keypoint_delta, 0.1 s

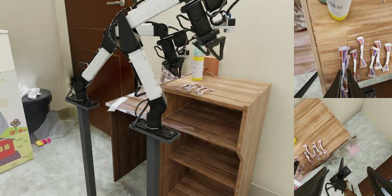R 243 129 809, 48 88 9, 19 0 -98, 94. L 157 277 1082, 37 91 18, 64 -11 -76, 14. Camera 523, 0 35 94, 100 0 0

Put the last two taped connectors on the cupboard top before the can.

R500500500 L507526494495501509500499502
